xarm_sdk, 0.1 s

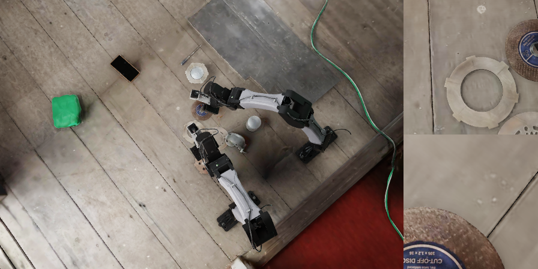R 468 45 6, 43 34 -84, 63 -78 0, 52. L 339 183 134, 62 -7 -78, -8 -100 3, 0. Camera 167 309 1461, 13 -11 -98, -63 -78 0
right.set_servo_cartesian([468.5, 45.0, 5.5, 179.7, -33.3, 39.1])
right.set_gripper_position(479)
left.set_servo_cartesian([339.2, 182.5, 134.0, 178.2, -38.5, -3.4])
left.set_gripper_position(0)

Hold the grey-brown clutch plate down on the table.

right.set_servo_cartesian([469.0, 45.5, 5.4, 179.7, -33.2, 39.1])
right.set_gripper_position(431)
left.set_servo_cartesian([339.1, 182.7, 134.0, 178.1, -38.5, -3.4])
